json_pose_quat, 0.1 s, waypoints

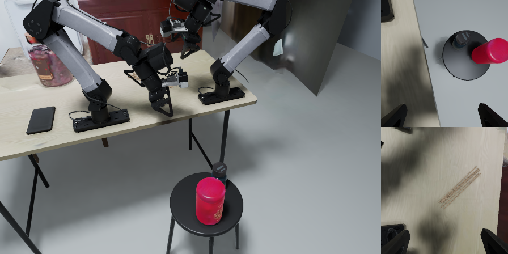R 79 -85 219, 36 41 -84, 90 8 42, 92. L -91 10 72, -15 -43 -89, -97 22 5, 92. Camera -816 203 565, 74 -28 -62, -35 -94 0
{"right": {"position": [0.079, -0.085, 0.219], "rotation": [0.004, 0.616, 0.734, 0.284], "gripper": 0.092}, "left": {"position": [-0.091, 0.010, 0.072], "rotation": [0.199, 0.612, -0.755, 0.126], "gripper": 0.092}}

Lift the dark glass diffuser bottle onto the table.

{"right": {"position": [0.061, -0.071, 0.210], "rotation": [0.011, 0.544, 0.781, 0.307]}, "left": {"position": [-0.142, -0.001, 0.048], "rotation": [0.241, 0.541, -0.795, 0.130]}}
